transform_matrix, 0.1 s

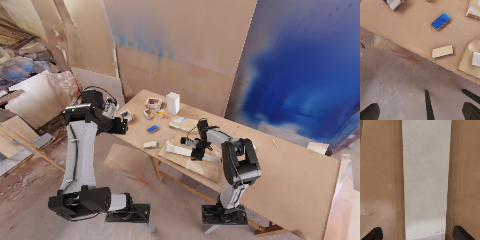R 301 -96 53, 5 35 -94, 97 -25 -4, 76. L 282 275 312, 47 0 -88, -3 -100 -2, 92. Camera -129 -34 835, 66 2 -75, 2 -100 -1
right matrix: 0.242 0.969 0.053 0.301 0.905 -0.245 0.348 -0.096 0.350 -0.037 -0.936 0.053; gripper: 0.076
left matrix: 0.881 -0.025 0.473 0.282 -0.030 -1.000 0.002 0.275 0.472 -0.015 -0.881 0.312; gripper: 0.092

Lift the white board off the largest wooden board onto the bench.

right matrix: 0.238 0.968 0.076 0.308 0.901 -0.249 0.356 -0.091 0.364 -0.017 -0.931 0.042
